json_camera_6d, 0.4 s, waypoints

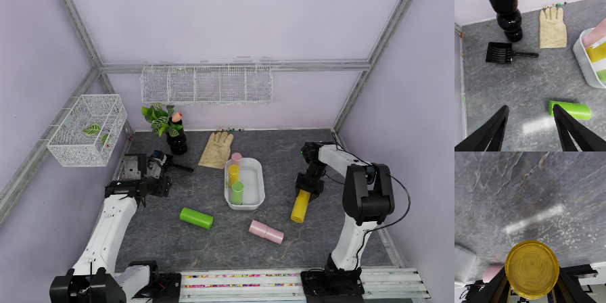R 314 187 897, -10 80 59, 90 32 -29, 44. L -243 112 801, 12 4 99, 97 19 -13, 67. Camera 872, 0 -64 -77
{"right": {"position": [0.314, 0.187, 0.897], "rotation": [0.421, -0.506, 0.753, 0.902, 0.322, -0.288], "gripper": 0.044}, "left": {"position": [-0.243, 0.112, 0.801], "rotation": [0.196, -0.980, 0.018, 0.973, 0.192, -0.126], "gripper": 0.067}}

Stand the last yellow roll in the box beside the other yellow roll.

{"right": {"position": [0.314, 0.179, 0.882], "rotation": [0.414, -0.518, 0.749, 0.906, 0.314, -0.284], "gripper": 0.000}, "left": {"position": [-0.242, 0.112, 0.801], "rotation": [0.196, -0.980, 0.018, 0.973, 0.192, -0.127], "gripper": 0.069}}
